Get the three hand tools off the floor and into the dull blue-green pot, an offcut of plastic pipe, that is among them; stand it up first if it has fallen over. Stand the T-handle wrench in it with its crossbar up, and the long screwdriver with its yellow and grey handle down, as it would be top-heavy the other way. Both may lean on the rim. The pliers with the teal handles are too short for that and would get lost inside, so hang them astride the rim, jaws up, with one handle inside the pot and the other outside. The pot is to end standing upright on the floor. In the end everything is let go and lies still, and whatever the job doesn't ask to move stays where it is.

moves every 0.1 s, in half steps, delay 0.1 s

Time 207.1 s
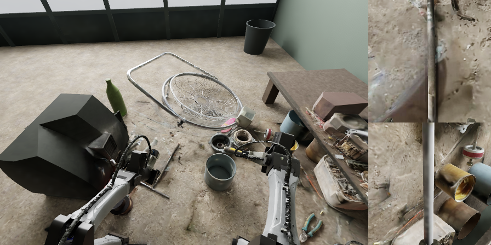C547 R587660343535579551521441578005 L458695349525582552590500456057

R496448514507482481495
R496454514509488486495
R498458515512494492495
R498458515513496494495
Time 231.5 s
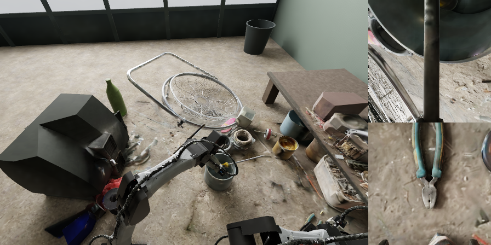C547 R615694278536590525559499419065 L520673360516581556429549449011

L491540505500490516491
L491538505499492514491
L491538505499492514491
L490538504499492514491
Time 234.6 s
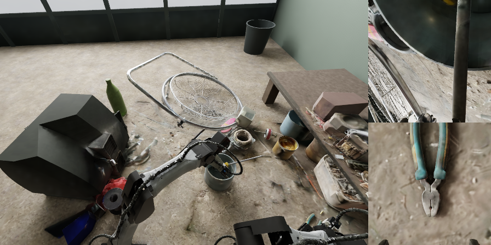C547 R616704280533591526559501419065 L523672362514579560431551448034

R539576517499502493500 L406428465494490511500
R537558512498502491500 L361428478497482505500
R535548512498502491500 L332430493500474503500
R528536508498502491500 L302452501501466502500
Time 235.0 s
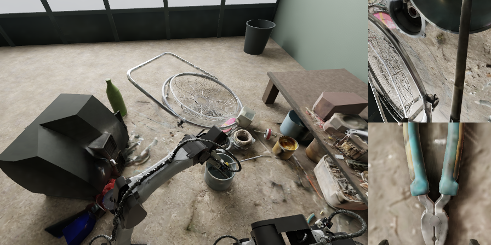C547 R619717282532591526559502420065 L515657359515576563436556448034

R521532506499502493500 L299470498501464502500
R513524502 L321494486501468502500
R510520502 L345502484501472502500
R503518503 L386514482500480503500
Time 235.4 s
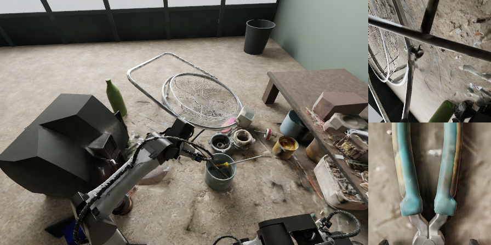C547 R622720283536590526559500419065 L487645359507571570450564441034

R498518501 L416522486497486503500
R494518500497500505500 L450534488492492507500
R492518499497500505500 L469540492489496509500
R492518499495500507500 L479542492488498511500
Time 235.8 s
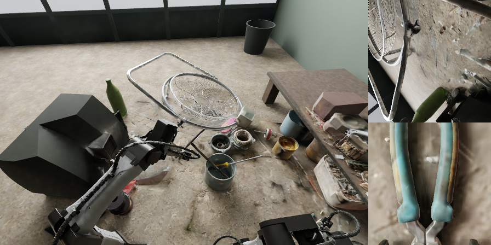C547 R623720283537589526559499419065 L476642358505567574457568441034

R492518499495500507500 L479542492488498511500
R492518499495500507500 L479544492486498512500
R492518499497500505500 L478544490486498512500
R492518499495500507500 L478544490486498512500
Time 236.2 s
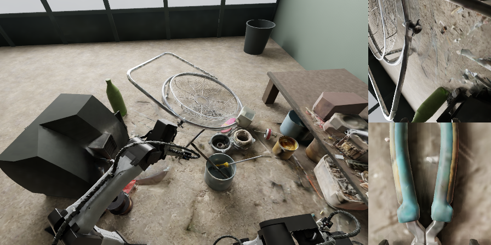C547 R623720283538589527559499419065 L476642358505567575458569441034

R492518499497500505500 L480544489486498512500
R492518499497500505500 L478544490486498512500
R492518499495500507500 L478544490486498512500
R490518498495500507500 L478544490486498512500
R490518498495500507500 L480544489486498512500
R490518498495500507500 L480544489486498512500
R490518498495500507500 L481536490488498511500
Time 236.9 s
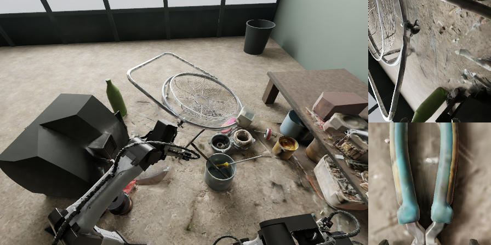C547 R623720283538589527559499419065 L476643358504567574457568440034

R490518498495500507500 L482530492489498509500
R489518499495500507500 L482530492489498509500
R490518498495500507500 L482530492489498509500
R490518498495500507500 L482530492489498509500
R489518499495500507500 L482530492489498509500
R490518498495500507500 L482528492491500508500
R489518499495500507500 L488522492492500507500
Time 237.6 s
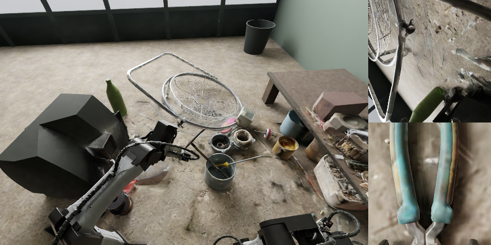C547 R623720283538589527559499419065 L475645358503569572457566439034

R489518499495500507500 L493510495495500504500
R489518499495500507500 L499502496
R489518499497500508500
R489518499497500508500
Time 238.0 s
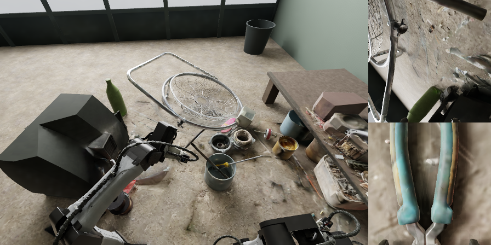C547 R623720283538589527559499419065 L473647357501571571456564437034

R489518499497500508500
R489512496495500507460
R489508496495500507460
R490508495495502507460
R490508495495502507473
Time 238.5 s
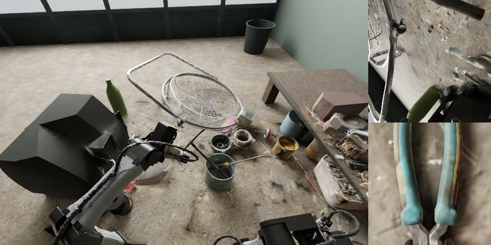C547 R623720284537589527559500420026 L473648357501571570456563437034

R497492497497502503476
R504478499497500500476
R511444504500500497476
R517410507502502493490
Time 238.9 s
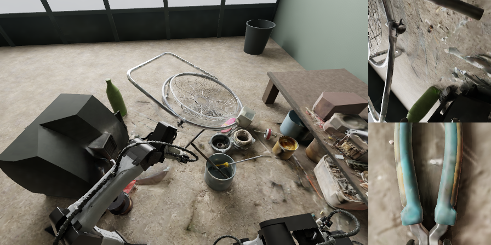C547 R623720284537589527559500420024 L473648357501571570456563436034

R507380529510504499490
R499360551518506503490
R466370583526512520490
R428388603531518539490
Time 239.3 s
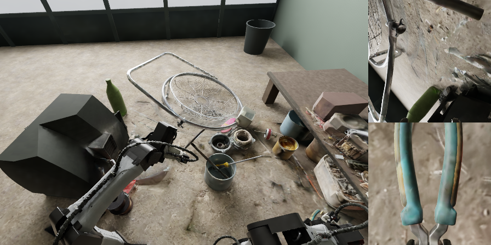C547 R622705288536589528558503419024 L473648357501571570456563436034

R388404609530526559490
R368408604529532570490
R355402587520538575490
R346398573513542576490
